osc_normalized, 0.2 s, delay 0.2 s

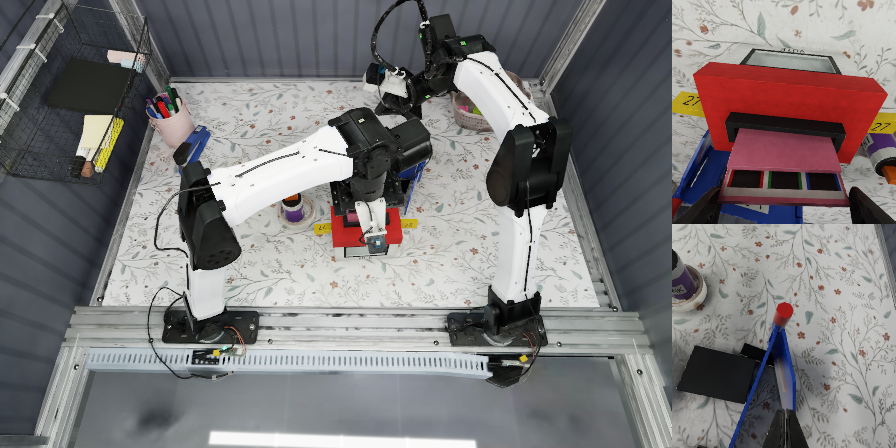R 445 -62 191, 15 68 -71, 98 -2 18, 0. L 201 -23 185, 20 -4 -98, -14 99 -7, 77. Camera -196 23 840, 47 2 -88, 1 -100 -1

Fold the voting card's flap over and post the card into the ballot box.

[0.000, 0.000, 0.000, 0.000, 0.000, 0.000, 1.00, 0.004, -0.007, -0.038, 0.020, 0.008, -0.008, 0.20]
